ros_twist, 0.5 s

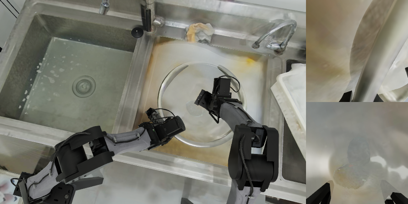R 485 -227 -15, 34 9 -94, -27 -94 -19, 81. L 334 -96 -8, 38 -32 -87, 69 -52 49, 19. Camera 147 -53 896, 30 7 -95, 22 -98 0

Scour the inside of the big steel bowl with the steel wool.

right_twist: {linear: {x: 0.039, y: 0.003, z: -0.100}, angular: {x: 0.01, y: -0.13, z: -0.04}}
right_gripper: {position: 0.080}
left_twist: {linear: {x: 0.001, y: 0.000, z: 0.001}, angular: {x: 0.00, y: 0.00, z: 0.00}}
left_gripper: {position: 0.000}
